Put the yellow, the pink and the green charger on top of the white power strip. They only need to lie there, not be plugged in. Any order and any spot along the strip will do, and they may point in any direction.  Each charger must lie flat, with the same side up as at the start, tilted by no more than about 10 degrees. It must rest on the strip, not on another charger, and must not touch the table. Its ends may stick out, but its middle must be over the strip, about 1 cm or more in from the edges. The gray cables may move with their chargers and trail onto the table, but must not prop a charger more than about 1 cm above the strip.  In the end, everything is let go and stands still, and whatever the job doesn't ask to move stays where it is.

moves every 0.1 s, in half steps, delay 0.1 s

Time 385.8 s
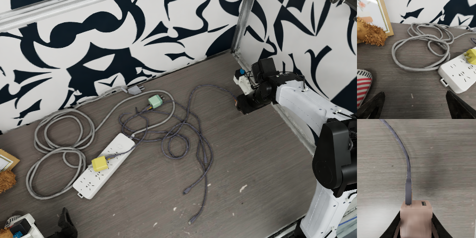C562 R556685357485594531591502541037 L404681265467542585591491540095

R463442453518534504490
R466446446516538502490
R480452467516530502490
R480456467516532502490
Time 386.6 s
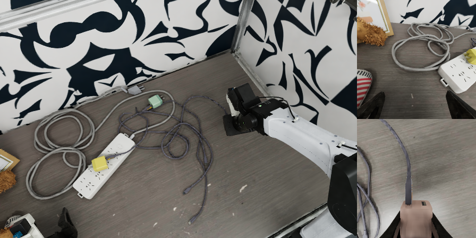C562 R543682336494593535598499519037 L404681265467542585591491540095

R479464453510534500490
R472470435508538499490
R479468453507530501490
R480470454507532501490
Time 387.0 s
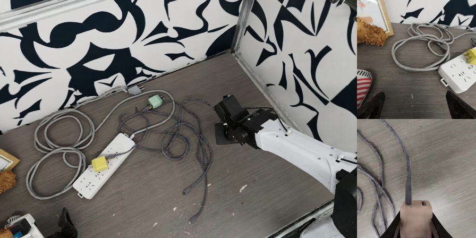C562 R535681326499593537600499507037 L404681265467542585591491540095

R479470453508536499490
R467470441508540499490
R475468457510530500490
R473468466510534500490
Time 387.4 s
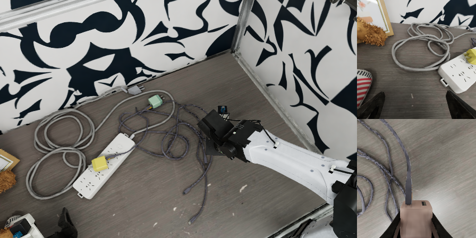C562 R529681316504593537600498495037 L404681265467542585591491540095

R466468468510538500490
R451470462510542500490
R463478469508532499490
R469482471507534498490
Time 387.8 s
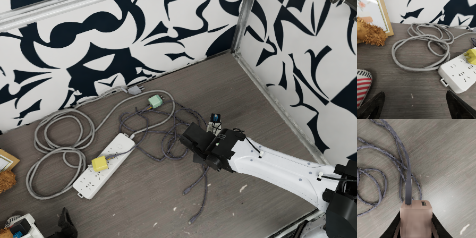C562 R521680311507592538599499483037 L404681265467542585591491540095

R467482471507536495490
R453480469508538496490
R441482459508536496490
R448482456507540495490
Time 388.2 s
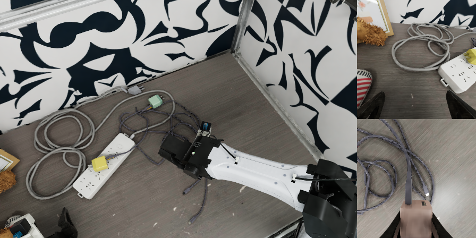C562 R512681305512592536595500470037 L404681265467542585591491540095

R465482467508536493490
R469490468508536493490
R477496471507534491490
R476498476506530492490
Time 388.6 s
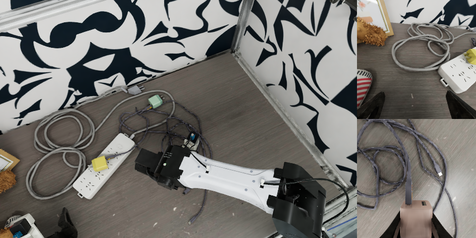C562 R501682299517592534590500456037 L404681265467542585591491540095

R481504482506526492490
R491504488506522492490
R496502492506520492490
R499500494506516492490
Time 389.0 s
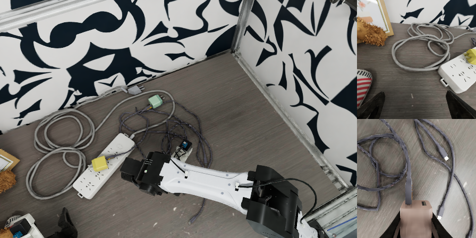C562 R495686296522592533584500445037 L404681265467542585591491540095

R502494497505510494490
R502492497505508494490
R502490497505506494490
R500494497503506492490
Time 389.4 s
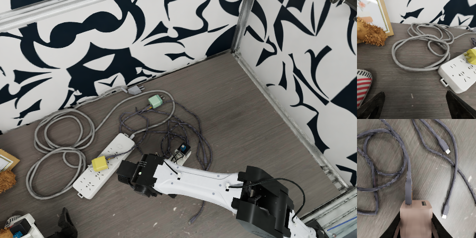C562 R494688295524592532581500441037 L404681265467542585591491540095

R501496496503506492490
R501496496503506492490
R505490497502504494490
R508484496502502494490
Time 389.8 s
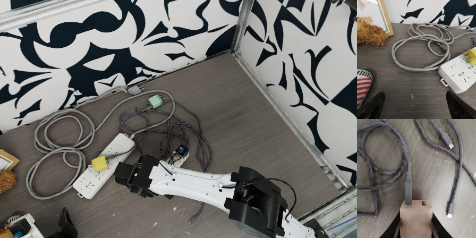C562 R492691295525591532579500438037 L404681265467542585591491540095

R510482497502502494490
R510482497502500494490
R510482497502500494490
R511482499502500494490
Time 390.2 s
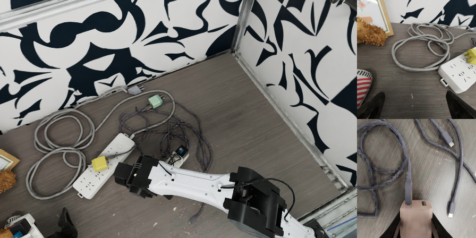C562 R492691294525591532578500438037 L404681265467542585591491540095

R511482499502500494490
R511482499502500494490
R510482497502500494490
R510482497502500494490
R508482499502500494490
R506482499
R507484501
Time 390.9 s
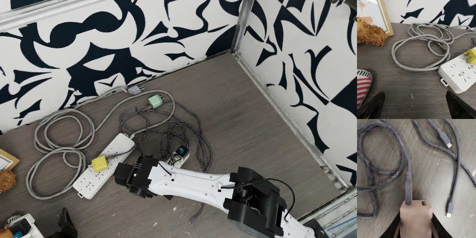C562 R492690294526591531578499437037 L404681265467542585591491540095

R507486501
R507486501
R507486501
R507488501
R507486501
R506486499
R506488499
R507486501
R506488499
R507488501
R506486499
R506488499
R506488499
R507488501
R507488501
R506486499
R507494501
R507500501
R507502501
R507508501
R508514499
R508514499
R508516499
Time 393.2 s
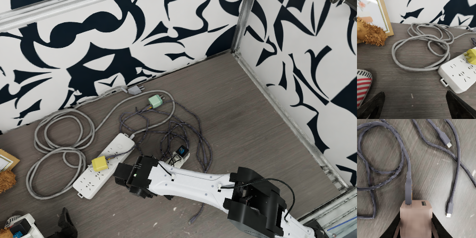C562 R493691294526591531578499437037 L404681265467542585591491540095

R507516501
R507516501
R506518499
R507520501
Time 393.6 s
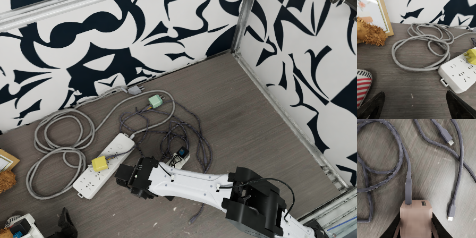C562 R493693294526591531578499437037 L404681265467542585591491540095

R507520501
R507520501
R508522499
R508524499
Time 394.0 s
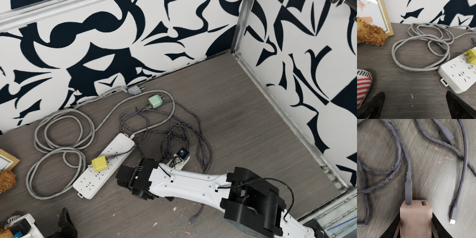C562 R493695294526591532578500437037 L404681265467542585591491540095

R500500500500500500490
hold
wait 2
R500500500500500500528
R500500500500500500528
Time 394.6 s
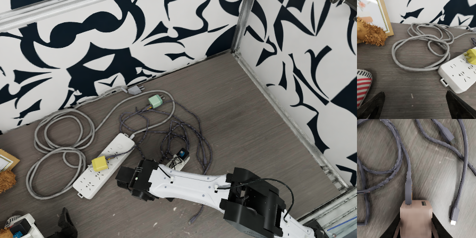C562 R493695294526591533578500438038 L404681265467542585591491540095

R500500500500500500526
R504500501
R506498502
R506498502
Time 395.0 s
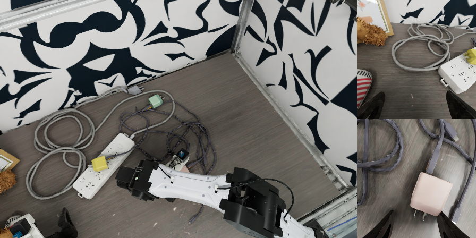C562 R492695294525591532578501437064 L404681265467542585591491540095

R506498502
R506498502
R506498502
R502472497
R497448490
R495410481
R497384472
